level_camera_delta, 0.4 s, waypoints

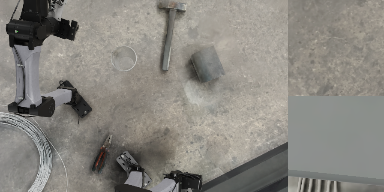R 200 1117 -398, 31 80 -52, -85 -2 -53, 6. L -298 822 314, 15 89 43, 94 0 -33, 92. Camera 1134, 0 100 5, 100 0 0

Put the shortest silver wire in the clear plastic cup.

R489473521491506495499 L500500500
